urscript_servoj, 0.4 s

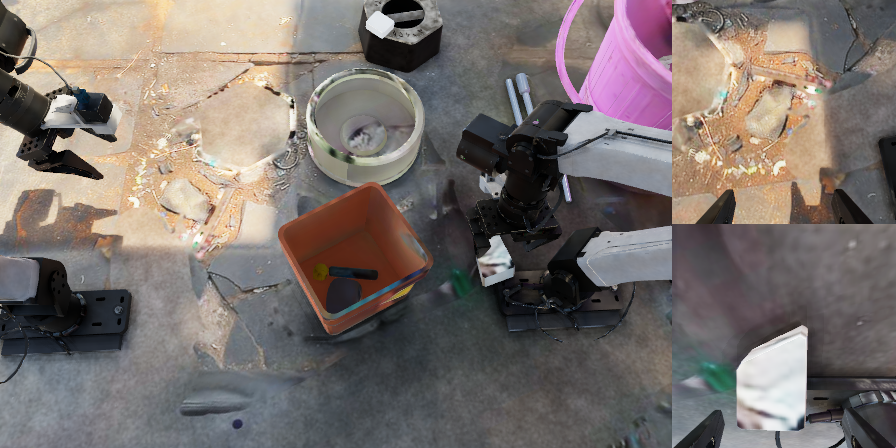R joints 45 68 39 -73 -8 40, 63 -304 62, -25 -5 -97, 7 -100 3, 77. L joints -3 77 67 -83 30 97, 194 303 173, -9 -50 -86, -99 17 0, 63. Camera -200 -17 781, 40 -3 -92, -5 -100 1
servoj([0.7770, 1.1870, 0.6766, -1.2796, -0.1417, 0.6926]) # right
rq_move(46) # right
servoj([-0.0598, 1.3502, 1.1639, -1.4523, 0.5321, 1.7009]) # left
rq_move(86) # left

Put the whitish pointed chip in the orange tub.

servoj([0.8114, 1.2110, 0.5932, -1.1201, -0.1464, 0.7487]) # right
rq_move(45) # right
rq_move(88) # left
